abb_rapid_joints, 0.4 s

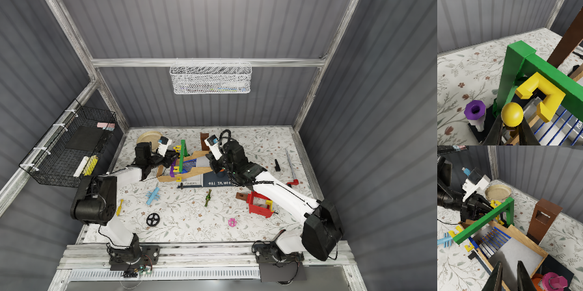R joints 37 80 62 -6 -5 -3, 340 -15 259, 64 64 -42, 70 -71 -1, 16. L joints -4 100 51 18 39 9, 441 165 133, 62 -68 -39, -67 -72 18, 15. Camera -119 -55 894, 63 0 -78, -1 -100 -1
T_ROB_R: MoveAbsJ [36.9,79.8,61.7,-5.9,-5.3,-2.9], vmax, fine, tool0;
T_ROB_R: g_MoveTo 15.7;
T_ROB_L: MoveAbsJ [-4.2,100.2,51.2,18.5,38.5,8.9], vmax, fine, tool0;
T_ROB_L: g_MoveTo 15.2;

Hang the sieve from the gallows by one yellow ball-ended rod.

T_ROB_R: g_MoveTo 15.2;
T_ROB_L: MoveAbsJ [-4.1,98.6,51.3,18.8,39.4,8.9], vmax, fine, tool0;
T_ROB_L: g_MoveTo 0.0;
